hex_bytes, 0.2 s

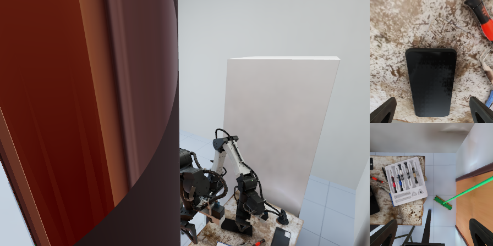R 61 548 454, 38 87 -30, -64 1 -77, 94. L 294 822 725, 0 100 -1, -31 -1 -95, 94. Camera 874, 0 36 93, 100 0 0

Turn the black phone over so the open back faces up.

8008008008008008000008048067FB7FA7FF7FC000
